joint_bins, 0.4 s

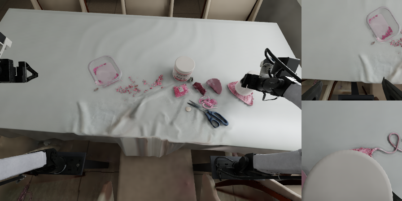R joints -14 91 58 -22 0 0, 390 -498 102, 57 -14 -81, -24 -97 0, 86. L joints 14 77 98 -85 8 10, 274 445 299, 46 -1 -89, 2 -100 3, 92. Camera -3 -6 712, 42 1 -91, 3 -100 0

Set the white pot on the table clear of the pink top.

113 159 170 118 128 126 200 128 128 128 128 128 128 255
